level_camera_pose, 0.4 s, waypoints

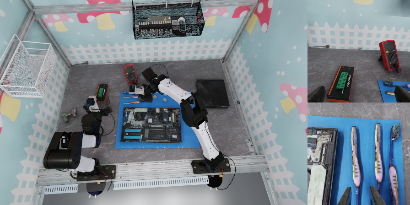R -83 898 505, -57 82 -1, -6 -3 100, 26. L -299 809 448, 1 5 100, 100 -8 -1, 94. Camera 948, 0 88 47, 100 0 0
R479725376443582499494497600026 L425702362501505600600492499094

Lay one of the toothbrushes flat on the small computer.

R480726374445583493490501600026
